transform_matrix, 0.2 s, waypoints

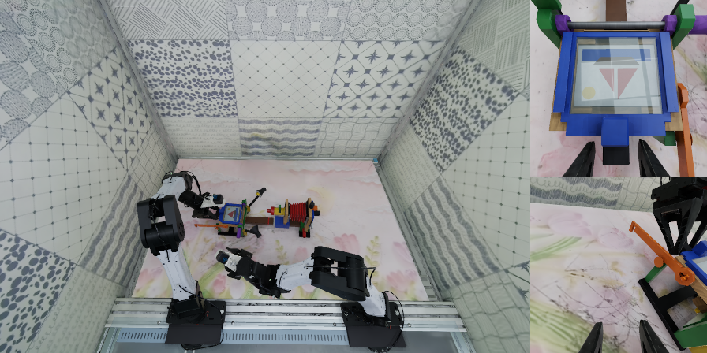R 186 215 67, 57 73 -37, 82 -48 32, 31. L 356 281 80, -4 -62 -78, -100 7 -1, 39. Camera -95 65 906, 62 1 -78, 1 -100 0
right matrix: -0.058 0.819 0.571 0.186 0.487 -0.476 0.732 0.215 0.872 0.320 -0.371 0.067; gripper: 0.031
left matrix: -0.062 -0.997 -0.042 0.356 -0.781 0.075 -0.620 0.281 0.621 -0.006 -0.784 0.080; gripper: 0.039

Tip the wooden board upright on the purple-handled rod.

right matrix: -0.058 0.819 0.571 0.186 0.486 -0.476 0.733 0.215 0.872 0.320 -0.371 0.067
left matrix: -0.065 -0.997 -0.040 0.356 -0.781 0.076 -0.620 0.281 0.621 -0.009 -0.784 0.081; gripper: 0.034
